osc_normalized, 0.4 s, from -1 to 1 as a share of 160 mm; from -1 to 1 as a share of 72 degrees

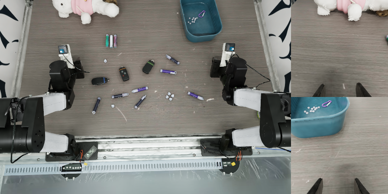R 362 -313 46, 83 -4 -55, -5 -100 1, 44. L 373 310 55, 87 5 -49, 5 -100 -1, 44. Camera -44 26 861, 29 -2 -96, -3 -100 1

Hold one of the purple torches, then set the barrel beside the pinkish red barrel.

[-0.096, 0.494, 0.268, -0.033, 0.041, 0.114, 0.53, -0.273, -0.626, 0.004, 0.094, 0.149, -0.276, 0.34]
